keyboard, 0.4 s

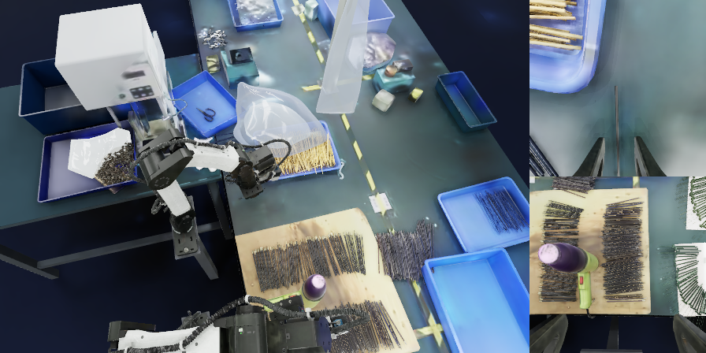R 87 783 50, 46 88 11, 22 0 -98, 93. L -43 1067 522, 13 99 6, 40 0 -92, 27. Camera 1087, 0 88 48, 100 0 0

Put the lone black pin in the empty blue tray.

L> x1
